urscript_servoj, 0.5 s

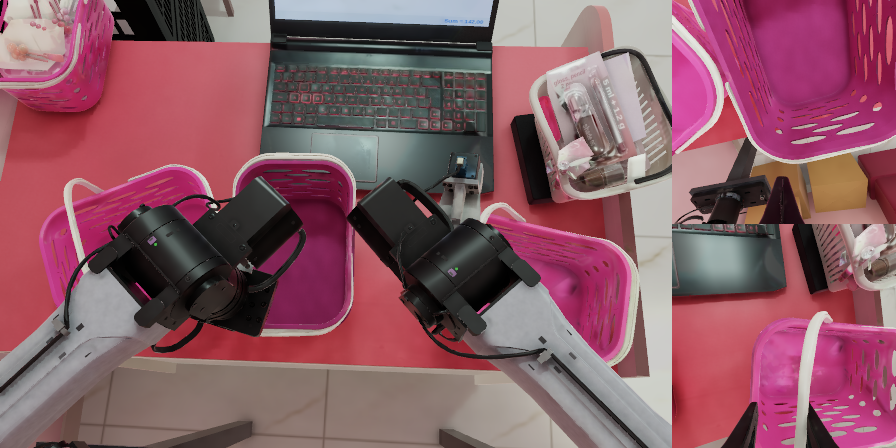R joints 42 96 89 -77 28 47, 291 -155 188, 38 -29 -88, -17 -96 24, 33. L joints -43 97 94 -86 -1 -28, 224 107 183, 2 1 -100, -26 -96 -1, 0. Camera 133 -35 845, 28 5 -96, 4 -100 -4
servoj([0.7259, 1.6731, 1.5547, -1.3516, 0.4831, 0.8172]) # right
rq_move(167) # right
servoj([-0.7467, 1.6889, 1.6355, -1.5093, -0.0192, -0.4859]) # left
rq_move(255) # left

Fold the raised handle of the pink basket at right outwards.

servoj([0.7955, 1.7867, 1.6065, -1.3596, 0.5544, 0.9369]) # right
rq_move(169) # right
servoj([-0.5427, 1.6033, 1.6621, -1.5501, -0.0661, 0.0651]) # left
